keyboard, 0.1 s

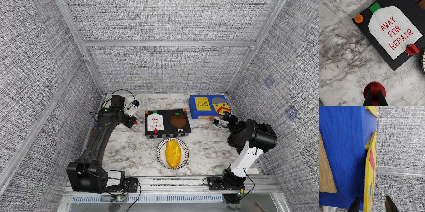R 490 784 562, -1 12 99, 0 -99 12, 34. L -155 668 431, 30 86 41, 81 0 -58, 8. Camera 889, 0 77 63, 100 0 0

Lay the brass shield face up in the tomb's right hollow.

R> d1 f1 x34 L> x8
